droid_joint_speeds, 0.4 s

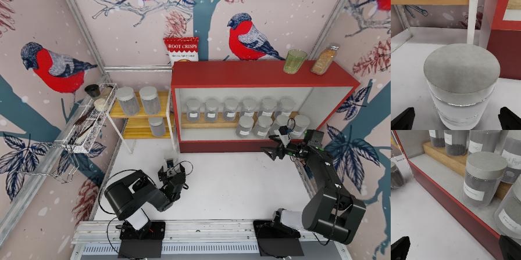R joints -24 75 56 -34 -62 -48, 333 -290 242, 62 69 -39, 74 -67 -1, 91. L joints -47 93 11 55 -54 -22, 293 195 79, 95 18 -27, 18 -98 -1, 91. Camera -123 66 883, 65 0 -76, -1 -100 0

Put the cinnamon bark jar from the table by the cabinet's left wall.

[0.00, 0.00, 0.00, 0.00, 0.00, 0.00, 0.00, 0.15, 0.18, 0.07, 0.15, 0.14, 0.09, 0.00]
